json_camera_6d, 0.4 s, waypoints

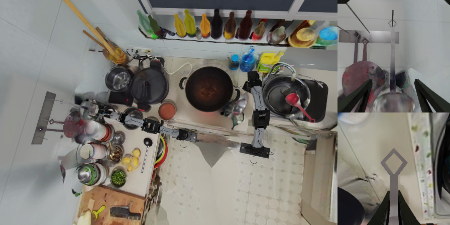R 630 -185 1505, 22 2 98, 88 43 -21, 16. L -562 -23 1392, -93 -29 -22, 28 -96 9, 88. Camera 1622, -25 -16 -95
{"right": {"position": [0.630, -0.185, 1.505], "rotation": [0.427, -0.901, -0.080, 0.877, 0.434, -0.207], "gripper": 0.016}, "left": {"position": [-0.562, -0.023, 1.392], "rotation": [0.239, -0.028, -0.971, 0.275, -0.957, 0.095], "gripper": 0.088}}

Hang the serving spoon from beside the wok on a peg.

{"right": {"position": [0.631, -0.152, 1.378], "rotation": [0.435, -0.892, -0.125, 0.897, 0.441, -0.028], "gripper": 0.000}, "left": {"position": [-0.401, -0.103, 1.316], "rotation": [0.328, -0.265, -0.907, 0.493, -0.771, 0.403], "gripper": 0.092}}
